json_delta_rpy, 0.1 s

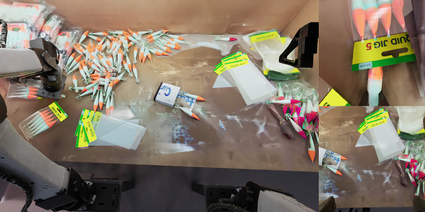R 273 -274 311, 45 -1 -89, 0 -100 1, 93. L 340 440 14, 4 51 -86, 100 -5 2, 12. Camera 56 -1 549, 42 4 -91, 4 -100 -2

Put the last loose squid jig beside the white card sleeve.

{"left": {"position": {"x": -0.3, "y": -7.1, "z": 2.9}, "grip": 0.09}}
